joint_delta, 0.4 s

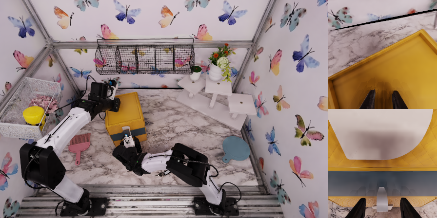R joints 70 120 70 15 49 26, 301 118 102, 89 23 -39, 25 -97 1, 44. L joints -16 95 84 -33 0 0, 449 186 237, 70 -18 -69, -26 -97 0, 21. Camera -117 -62 893, 62 0 -78, 0 -100 0

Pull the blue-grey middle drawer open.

R501503503501498501499 L502509484469501501499
